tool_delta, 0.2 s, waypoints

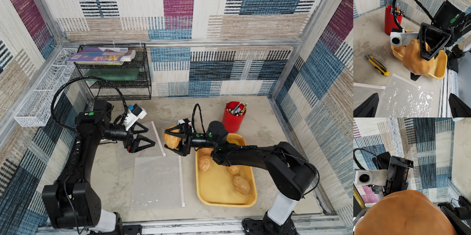R -31 636 416, -100 -6 1, -6 98 -17, 79. L -109 610 411, 87 47 17, 36 -35 -86, 94. Camera 885, 0 77 64, 100 0 0

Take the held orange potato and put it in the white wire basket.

R497468513514498492459 L510516501490501501500
